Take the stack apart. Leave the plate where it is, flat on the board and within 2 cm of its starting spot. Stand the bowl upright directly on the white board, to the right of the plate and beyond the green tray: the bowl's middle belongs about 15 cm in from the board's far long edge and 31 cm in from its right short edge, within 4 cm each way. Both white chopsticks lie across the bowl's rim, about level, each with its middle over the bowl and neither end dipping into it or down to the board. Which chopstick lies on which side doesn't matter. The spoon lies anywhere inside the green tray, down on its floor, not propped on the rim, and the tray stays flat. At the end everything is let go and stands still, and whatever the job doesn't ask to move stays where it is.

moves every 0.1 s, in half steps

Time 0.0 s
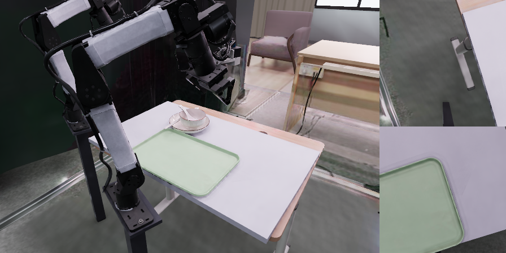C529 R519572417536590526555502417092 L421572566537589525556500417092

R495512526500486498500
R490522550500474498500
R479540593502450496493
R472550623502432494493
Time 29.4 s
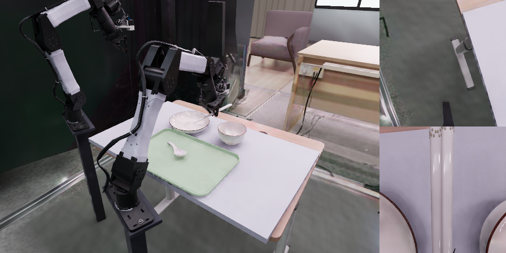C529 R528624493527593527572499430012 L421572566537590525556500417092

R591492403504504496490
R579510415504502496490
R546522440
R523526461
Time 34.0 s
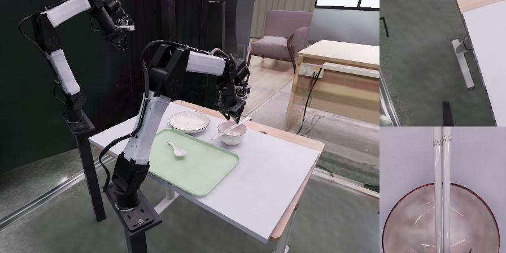C529 R544619475526593525569500428036 L421572566537590525556500417092

R519406519506500494500
R517432519506500494500
R514474514
R510502510
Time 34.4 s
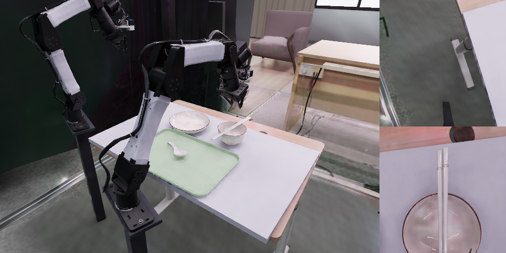C529 R546605476530591529569500428036 L421572566537590525556500417092

R506516508
R506518508
R508518508
R508518508
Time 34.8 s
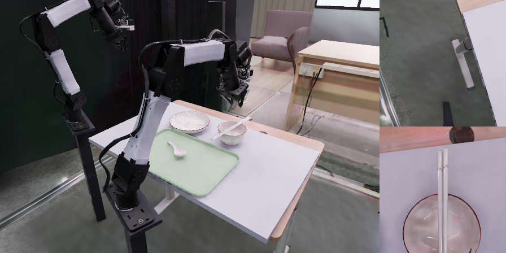C529 R546605477530591529569500428036 L421572566537590525556500417092

R506520506
R504522504
R502516502
R502506502
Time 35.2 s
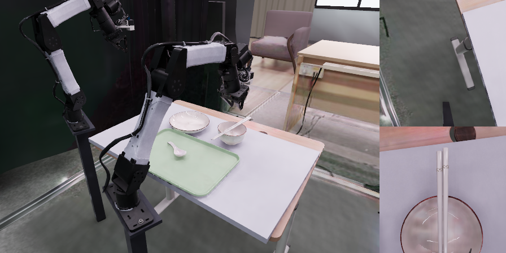C529 R547608477529592528569500428036 L421572566537590525556500417092

hold
hold
hold
hold
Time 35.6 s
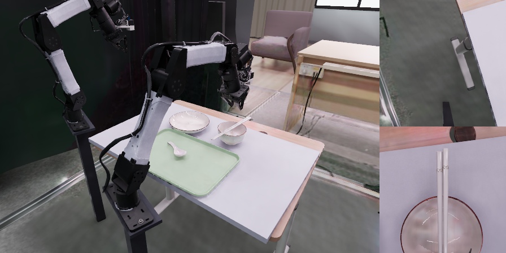C529 R547607477529592528569500428036 L421572566537590525556500417092

hold
hold
hold
hold
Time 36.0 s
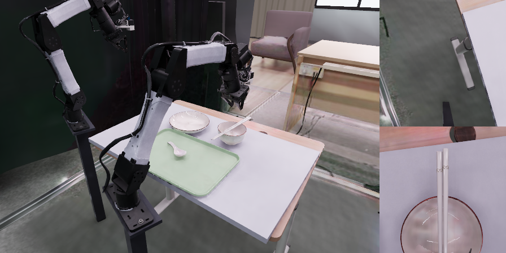C529 R547607477529592528569500428036 L421572566537590525556500417092

hold
hold
hold
hold
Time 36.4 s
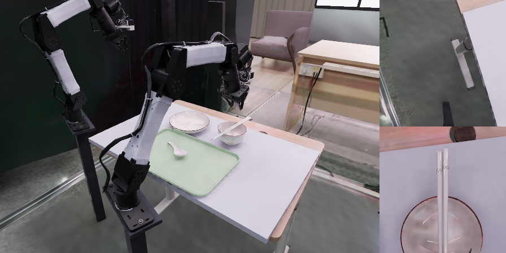C529 R547607477529592528569500428036 L421572566537590525556500417092

done
